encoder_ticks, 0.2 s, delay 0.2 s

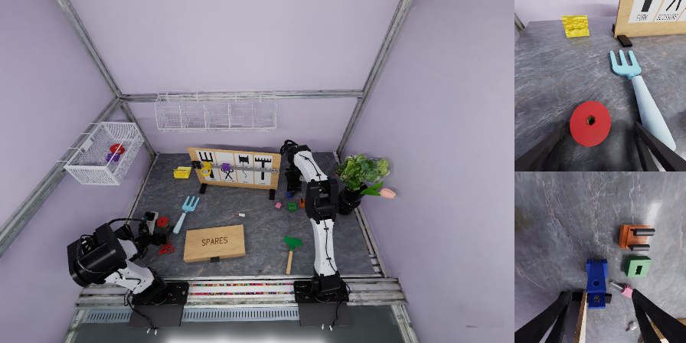R joints 9 132 120 -78 0 98, 440 -236 70, -2 0 -100, -100 1 2, 78. L joints 42 90 13 26 48 40, 273 375 16, 81 -27 -52, -30 -95 3, 84. Camera -120 -66 886, 63 0 -77, -1 -100 -1
2149,3555,3408,1158,2050,3167,78,2527,3072,2201,2342,2595,2507,84

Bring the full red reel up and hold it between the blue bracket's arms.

2145,3559,3331,1252,2048,3164,78,2502,3120,2197,2457,2557,2457,84
